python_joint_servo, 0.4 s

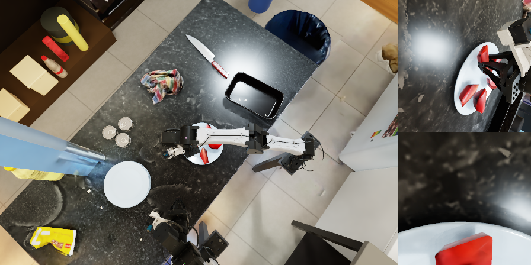R joints 43 155 150 -84 0 -27, 376 38 37, 1 1 -100, 94 -34 1, 22. L joints -1 45 33 -36 29 -63, 233 225 163, 58 -50 -65, 51 -40 76, 19. Camera 213 137 1143, 16 -16 -97, -71 -71 0
right.servo_j([0.748, 2.701, 2.613, -1.465, 0.002, -0.478])
right.gripper.move(0.022)
left.servo_j([-0.013, 0.780, 0.580, -0.632, 0.513, -1.103])
left.gripper.move(0.019)

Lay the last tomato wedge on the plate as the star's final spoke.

right.servo_j([0.748, 2.703, 2.613, -1.463, 0.002, -0.478])
right.gripper.move(0.037)
left.gripper.move(0.020)
